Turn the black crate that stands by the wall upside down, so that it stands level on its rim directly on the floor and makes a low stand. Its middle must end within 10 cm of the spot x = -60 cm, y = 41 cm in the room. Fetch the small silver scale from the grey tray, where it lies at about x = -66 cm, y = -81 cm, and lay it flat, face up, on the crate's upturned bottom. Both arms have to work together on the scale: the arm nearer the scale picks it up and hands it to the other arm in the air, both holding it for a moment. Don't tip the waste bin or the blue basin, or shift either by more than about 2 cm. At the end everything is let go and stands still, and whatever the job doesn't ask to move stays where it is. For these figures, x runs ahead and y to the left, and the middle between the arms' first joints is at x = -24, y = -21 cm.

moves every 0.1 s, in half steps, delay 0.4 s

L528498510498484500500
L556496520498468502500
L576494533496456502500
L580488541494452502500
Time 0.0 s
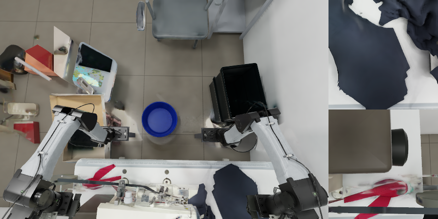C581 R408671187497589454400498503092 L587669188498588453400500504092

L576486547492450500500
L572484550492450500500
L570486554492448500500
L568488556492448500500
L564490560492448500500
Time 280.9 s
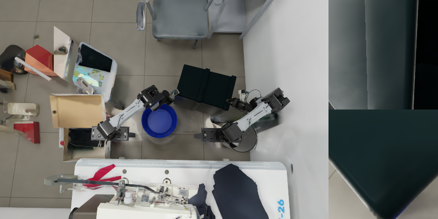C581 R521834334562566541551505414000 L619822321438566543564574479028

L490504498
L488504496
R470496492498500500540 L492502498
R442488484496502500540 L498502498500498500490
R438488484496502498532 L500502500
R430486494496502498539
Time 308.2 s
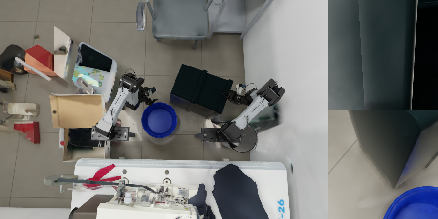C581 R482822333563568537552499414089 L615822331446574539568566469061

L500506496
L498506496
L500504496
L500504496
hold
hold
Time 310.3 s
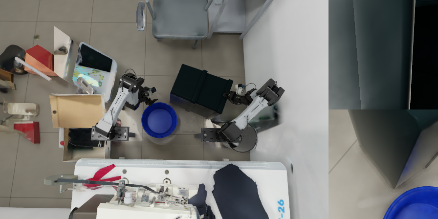C581 R482822333563568537552499414089 L615822331445574538568566469041

L506504496498500496493
L506506496498500496493
L506504496498500496495
L506504496498500496507
L506506496
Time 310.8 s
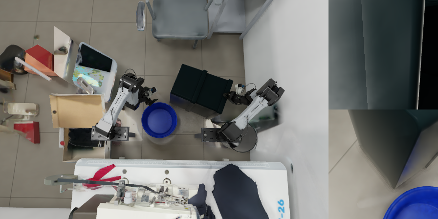C581 R482822333563568537552499414089 L614822332444573539567568469032

L506504496
L506504496
L506504496
L506504496
L504504496
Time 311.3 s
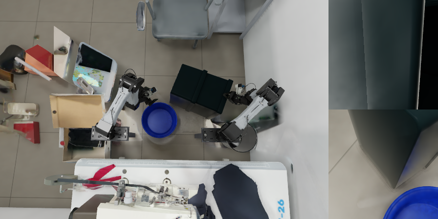C581 R482822333563568537552499414089 L614822332444573539567568469032

L504504496
L506504496
L506504496
L504504496
L506504496
L504504496
L504504496
L496500500
L486494504
L478490508496500494500
L468488512492500494500
L464486512490500494500
L464486512490500494500
L466488512490500494500
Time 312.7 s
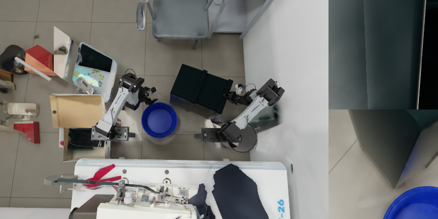C581 R482822333563568537552499414089 L614822332445573541567567470032

L468488510490500496500
L468488510490500496500
L468488510490500496500
L466486510490500496500
L462482512490498498500
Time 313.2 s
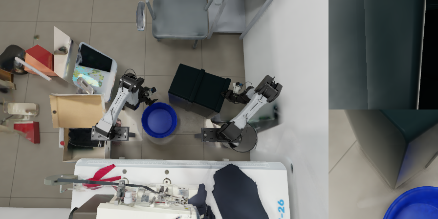C581 R482822333563568537552499414089 L609819334449576540571563469031

L460484504492498498500
L456484494494500500500
L458486488494502502500
L462486490494502502500
L466486494496502502500
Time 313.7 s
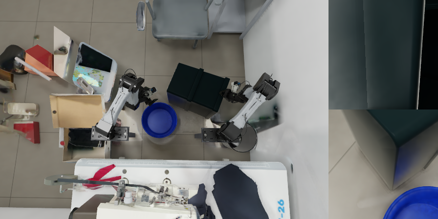C581 R482822333563568537552499414089 L606818334453579539573560466032

L466484492
L468484492496502504500
L468484494496502504500
L468484494496502504500
L468484494498502504500
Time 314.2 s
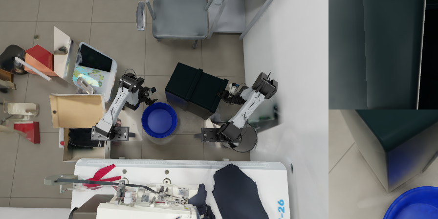C581 R482822333563568537552499414089 L602818332456580541572559463033

L468484492498502504500
L468486492498502504500
L468486494498502504500
L470486496498504504500
L478486510498500504500
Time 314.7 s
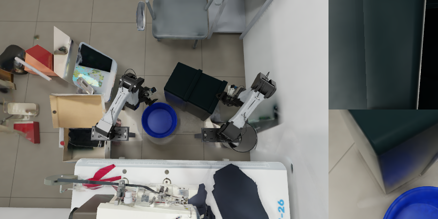C581 R482822333563568537552499414089 L599818329458580542571558459033

L486486526500496506500
L490486534500492504500
L492486540502490504500
L492484544504488502500
L494484544504488502500
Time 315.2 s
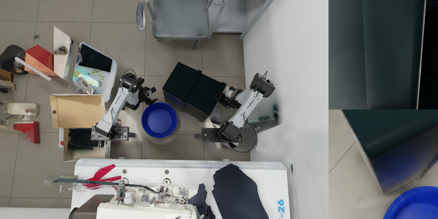C581 R482822333563568537552499414089 L596818327460581542569557456033

L492484544504488502500
L494484546506488502500
L494484550506486500500
L492484550506486500500
L492484550508486500500
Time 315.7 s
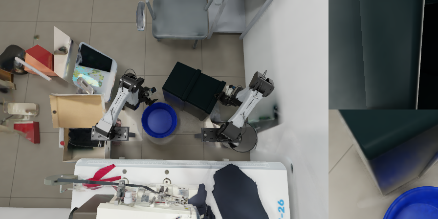C581 R482822333563568537552499414089 L596818329457581539570557457033

L492484548508486502500
L490484548506486502500
L490484548508486502500
L488484546508486502500
L488484546508486502500
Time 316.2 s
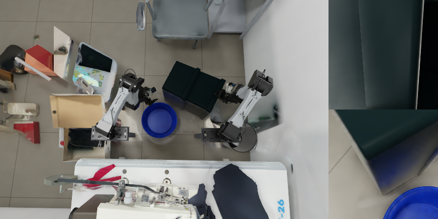C581 R482822333563568537552499414089 L596818333456582537571557459033

L486486546508484504500
L486486546508484504500
L484486544508484504500
L484486542508486504500
L482486542508486504500
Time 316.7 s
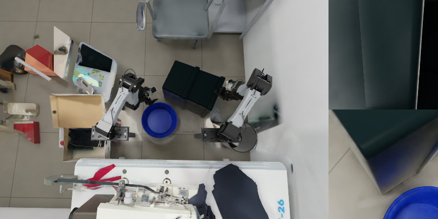C581 R482822333563568537552499414089 L597818337455582534573556462033

L480486544508484504500
L480486544508484504500
L478486544508484506500
L478488536508486506500
L476488536508486506500
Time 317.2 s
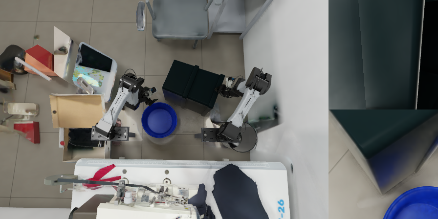C581 R482822333563568537552499414089 L598818341454583532575556465033

L476488536508486506500
L476488536508486506500
L474488530508488506500
L474488526508490508500
L474488522508490508500
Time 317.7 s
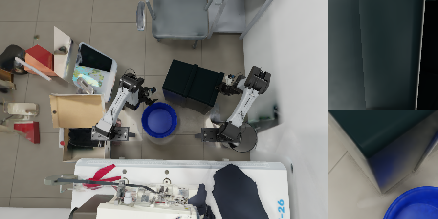C581 R482822333563568537552499414089 L598818345453583530577555468033

L474488522508490508500
L474488522508490508500
L474488520508492508500
L476488512506494508500
L476490506504496510500
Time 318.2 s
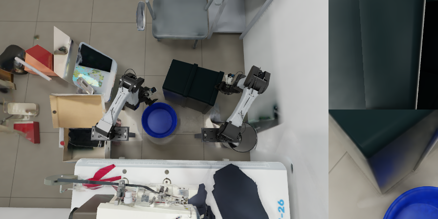C581 R482822333563568537552499414089 L598818346453583530577555469033

L478490506504496510500
L480490506504496510500
L480490506504496510500
L480490504504496510500
L482490504504496508500
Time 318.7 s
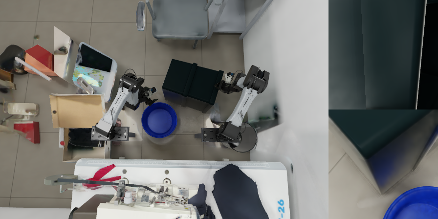C581 R482822333563568537552499414089 L598818348453583530579555471032

L484490504504496508500
L486490502504498508500
L488490504504498508500
L490492502504498506500
L492492502504498506500
